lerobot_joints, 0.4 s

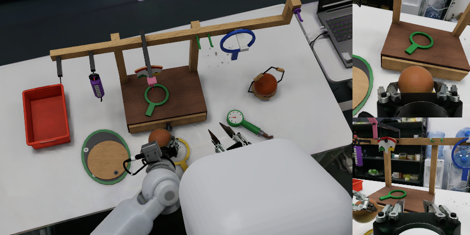R joints -76 34 -5 118 36 10 28, 446 -172 159, 94 28 -20, 29 -96 0, 39. L joints 43 -69 26 -109 -74 20 -67, 484 -13 85, 70 -15 -70, 0 -98 21, 71. Camera -31 79 1314, 42 -12 -90, -27 -96 0
{"right_j1.pos": -76.5, "right_j2.pos": 34.2, "right_j3.pos": -5.0, "right_j4.pos": 118.1, "right_j5.pos": 35.8, "right_j6.pos": 9.8, "right_j7.pos": 28.1, "right_grip.pos": 43, "left_j1.pos": 43.0, "left_j2.pos": -68.6, "left_j3.pos": 25.6, "left_j4.pos": -109.0, "left_j5.pos": -74.0, "left_j6.pos": 20.2, "left_j7.pos": -67.2, "left_grip.pos": 79}

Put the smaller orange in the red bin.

{"right_j1.pos": -76.5, "right_j2.pos": 34.2, "right_j3.pos": -5.0, "right_j4.pos": 118.1, "right_j5.pos": 35.8, "right_j6.pos": 9.8, "right_j7.pos": 28.1, "right_grip.pos": 45, "left_j1.pos": 42.8, "left_j2.pos": -63.7, "left_j3.pos": 22.6, "left_j4.pos": -110.4, "left_j5.pos": -74.1, "left_j6.pos": 19.8, "left_j7.pos": -65.7, "left_grip.pos": 34}
